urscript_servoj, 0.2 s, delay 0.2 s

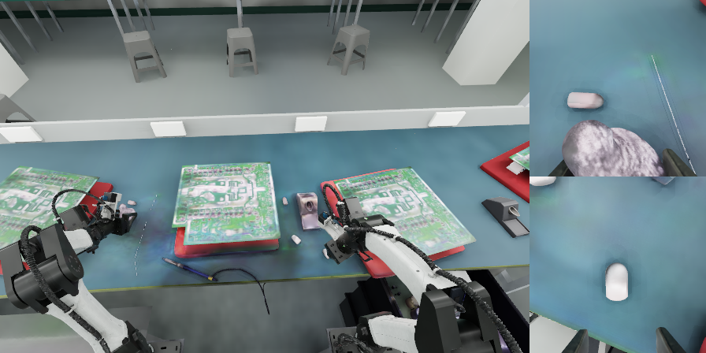R joints 7 77 47 -50 -4 -21, 243 -267 66, 18 9 -98, 48 -88 1, 45. L joints 33 114 57 12 40 32, 442 465 40, 80 -25 -54, -28 -96 2, 56. Camera -62 -18 830, 64 -4 -77, -6 -100 0
servoj([0.1298, 1.3358, 0.8198, -0.8648, -0.0651, -0.3684]) # right
rq_move(133) # right
servoj([0.5710, 1.9891, 0.9994, 0.2027, 0.6931, 0.5511]) # left
rq_move(102) # left

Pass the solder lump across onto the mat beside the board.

servoj([0.1259, 1.3411, 0.8198, -0.8820, -0.0727, -0.3704]) # right
rq_move(132) # right
servoj([0.5787, 1.9996, 1.0111, 0.2379, 0.6908, 0.5348]) # left
rq_move(211) # left
